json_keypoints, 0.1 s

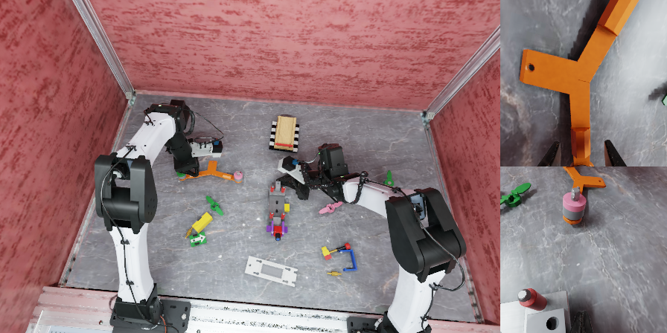R 397 -20 40, 14 84 -53, 99 -17 0, 0. L 413 258 44, -10 -21 -97, -94 -29 16, 35. Camera 25 54 827, 47 3 -88, 8 -100 1
{"right": {"points": [379.7, -120.2, 103.1, 387.0, -17.9, 40.0, 406.7, -21.2, 40.1]}, "left": {"points": [424.6, 283.3, 161.0, 386.9, 250.1, 48.6, 438.7, 266.3, 39.9]}}

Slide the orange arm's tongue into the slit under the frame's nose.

{"right": {"points": [379.4, -120.4, 103.8, 386.1, -17.8, 41.0, 405.8, -21.0, 41.1]}, "left": {"points": [424.6, 283.7, 141.6, 385.3, 254.3, 28.8, 435.9, 270.5, 19.8]}}
